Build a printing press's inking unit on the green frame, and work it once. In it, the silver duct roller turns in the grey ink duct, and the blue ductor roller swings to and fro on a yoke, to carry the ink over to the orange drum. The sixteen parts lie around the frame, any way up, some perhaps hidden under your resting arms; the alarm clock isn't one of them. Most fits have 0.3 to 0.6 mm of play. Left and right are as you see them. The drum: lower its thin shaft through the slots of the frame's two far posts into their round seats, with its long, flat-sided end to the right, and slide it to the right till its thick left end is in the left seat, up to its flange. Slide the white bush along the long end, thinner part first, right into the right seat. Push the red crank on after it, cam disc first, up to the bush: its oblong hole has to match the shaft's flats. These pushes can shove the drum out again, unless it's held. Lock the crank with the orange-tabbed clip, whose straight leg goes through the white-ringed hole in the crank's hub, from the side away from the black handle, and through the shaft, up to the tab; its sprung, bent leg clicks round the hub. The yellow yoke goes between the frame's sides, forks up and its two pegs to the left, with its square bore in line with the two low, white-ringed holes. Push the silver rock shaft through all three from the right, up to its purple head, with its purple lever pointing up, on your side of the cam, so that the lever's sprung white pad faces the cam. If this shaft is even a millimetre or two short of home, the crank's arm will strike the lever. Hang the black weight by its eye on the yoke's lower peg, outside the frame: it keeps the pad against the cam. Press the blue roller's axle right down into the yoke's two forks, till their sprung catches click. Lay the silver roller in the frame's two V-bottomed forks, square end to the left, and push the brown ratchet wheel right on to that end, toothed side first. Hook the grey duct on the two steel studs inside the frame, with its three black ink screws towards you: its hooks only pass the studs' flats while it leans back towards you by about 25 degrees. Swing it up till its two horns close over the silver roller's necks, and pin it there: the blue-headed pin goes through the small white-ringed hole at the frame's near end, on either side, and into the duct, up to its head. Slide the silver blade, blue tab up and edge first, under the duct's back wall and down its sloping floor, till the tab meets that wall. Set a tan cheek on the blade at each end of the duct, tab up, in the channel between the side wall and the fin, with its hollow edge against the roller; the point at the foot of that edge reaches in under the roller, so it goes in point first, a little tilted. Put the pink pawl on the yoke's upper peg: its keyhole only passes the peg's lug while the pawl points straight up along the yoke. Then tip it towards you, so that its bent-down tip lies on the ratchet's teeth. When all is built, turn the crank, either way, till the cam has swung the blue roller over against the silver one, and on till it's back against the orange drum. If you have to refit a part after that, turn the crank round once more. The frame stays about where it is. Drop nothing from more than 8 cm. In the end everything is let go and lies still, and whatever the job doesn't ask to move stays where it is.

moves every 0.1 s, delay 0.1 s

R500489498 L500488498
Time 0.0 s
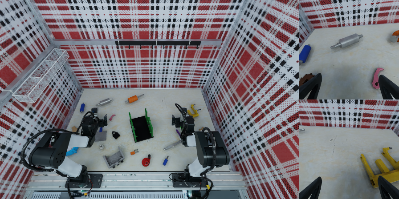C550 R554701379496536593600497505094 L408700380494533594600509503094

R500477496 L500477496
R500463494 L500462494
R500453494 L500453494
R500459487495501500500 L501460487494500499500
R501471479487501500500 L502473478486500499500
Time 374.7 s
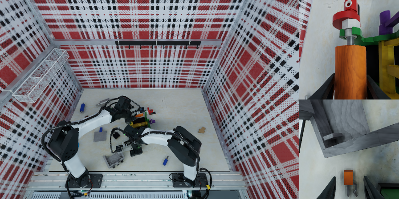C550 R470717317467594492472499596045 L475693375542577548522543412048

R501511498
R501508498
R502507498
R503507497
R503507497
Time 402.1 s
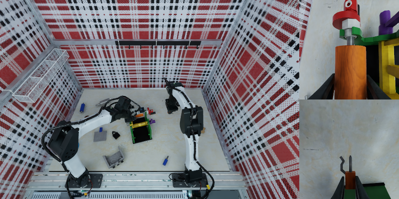C550 R534698384488599495517498402016 L475693375542577548522543412048

R461456490499495533490
R460454490499495533490
R461454491499496534490
R461457491498496534490
R462459490497496534490
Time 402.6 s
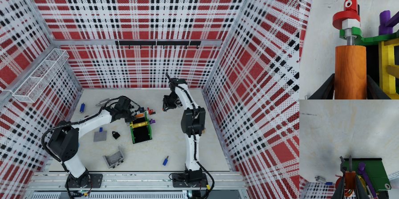C550 R523688382458590492522502402016 L475693375542577548522543412048

R462459492497496534490
R461461492497496534490
R462463493496496534490
R462462493496496535490
R466467495497496532490
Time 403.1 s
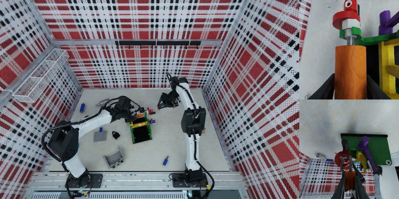C550 R512679380432572487524505403016 L475693375542577548522543412048

R471471495498497528490
R475475496499498524490
R480479497499498520490
R485486499500499515490
R489489500501499512490
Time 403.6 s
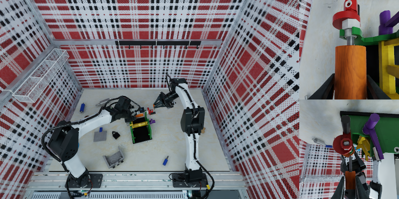C550 R506675379420557484525508403016 L475693375542577548522543412048

R490494501500500510490
R491495501501500510490
R491493501501500509490
R492489501501500509490
R492485501502500509490
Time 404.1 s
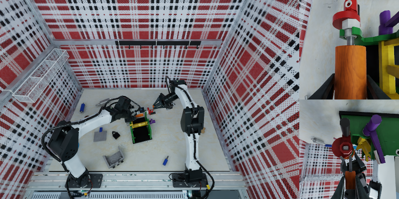C550 R506678379419556483525507403016 L475693375542577548522543412048

R492485501502500509490
R492485501502500509490
R492485500502500509490
R492485500501500508490
R492485500501500508490
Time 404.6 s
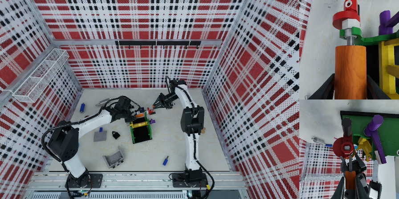C550 R506678379419556483525507403016 L475693375542577548522543412048

R493485500501500508490
R492485500501500508490
R492485500501500508490
R492485500501500508490
R492485500501500508490
R492485500501500508490
R493486500501500508490
R494487500501500506490
R496490500502500504490
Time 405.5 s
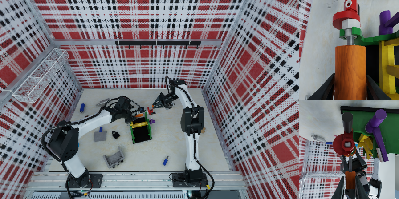C550 R504676379416552483524508403016 L475693375542577548522543412048

R497492500502499503490
R498493500502499503490
R498493500
R498494499
R498495499
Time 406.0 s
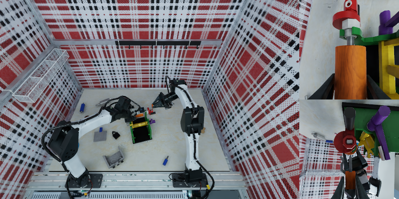C550 R504676380416551484524510404016 L475693375542577548522543412048

R498495499
R498495499
R498495499
R498492499
R498488498500500504490
R498490498500500503490
R498494497
R499498498
